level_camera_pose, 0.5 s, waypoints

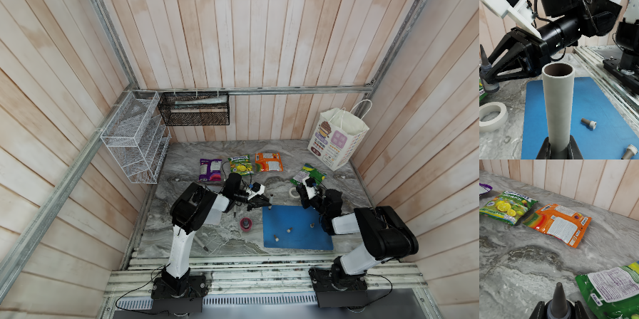R 272 799 493, -44 28 85, 87 -11 48, 24. L 115 792 413, 97 10 -23, -23 -2 -97, 13. Camera 905, -1 76 64, 100 2 0
R568700373456528585587489548024 L529698353597510477477498403013

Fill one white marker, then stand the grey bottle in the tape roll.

R569706372461532586591499541000 L529698353597510477477498403000
